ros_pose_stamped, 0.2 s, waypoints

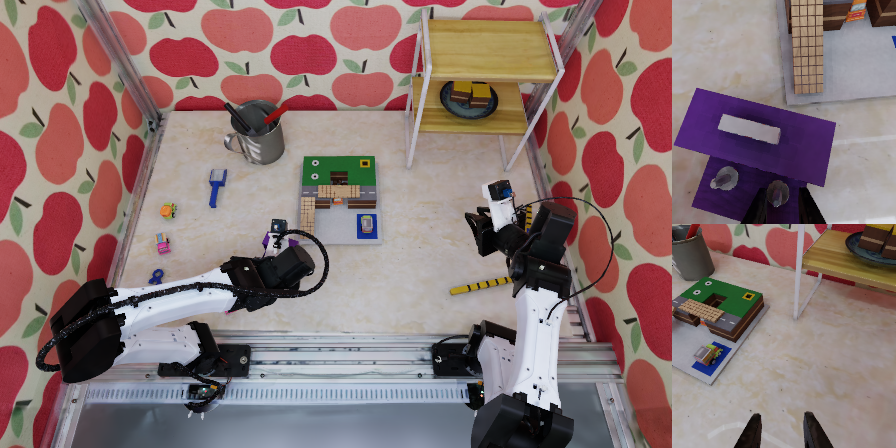R 260 -288 215, 80 37 -47, 41 -91 0, 28. L 206 130 96, 64 -7 -76, -10 -100 1, 22. Camera -177 -2 968, 48 1 -87, 0 -100 -1
right_pose: {position: {x: 0.2603, y: -0.2875, z: 0.2152}, orientation: {x: -0.839, y: -0.181, z: -0.502, w: 0.109}}
right_gripper: {position: 0.0277}
left_pose: {position: {x: 0.2060, y: 0.1300, z: 0.0963}, orientation: {x: 0.938, y: -0.044, z: 0.344, w: 0.020}}
left_gripper: {position: 0.0220}

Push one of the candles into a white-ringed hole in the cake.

right_pose: {position: {x: 0.2603, y: -0.2875, z: 0.2151}, orientation: {x: -0.839, y: -0.181, z: -0.502, w: 0.110}}
right_gripper: {position: 0.0280}
left_pose: {position: {x: 0.2101, y: 0.1339, z: 0.0866}, orientation: {x: 0.938, y: -0.042, z: 0.343, w: 0.016}}
